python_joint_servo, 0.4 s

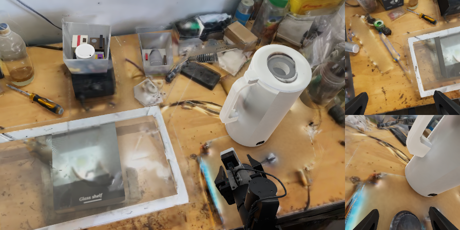R joints 4 82 13 45 4 -29, 346 -294 70, 91 -1 -41, 19 -87 45, 71. L joints 12 76 99 -83 6 12, 276 356 310, 49 2 -87, -1 -100 -3, 92. Camera 8 -26 893, 51 -12 -85, -7 -99 10
right.servo_j([0.069, 1.425, 0.222, 0.793, 0.075, -0.498])
right.gripper.move(0.071)
left.servo_j([0.214, 1.319, 1.722, -1.450, 0.097, 0.206])
left.gripper.move(0.092)

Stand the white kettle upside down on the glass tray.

right.servo_j([0.080, 1.604, 0.273, 1.112, 0.042, -0.831])
right.gripper.move(0.070)
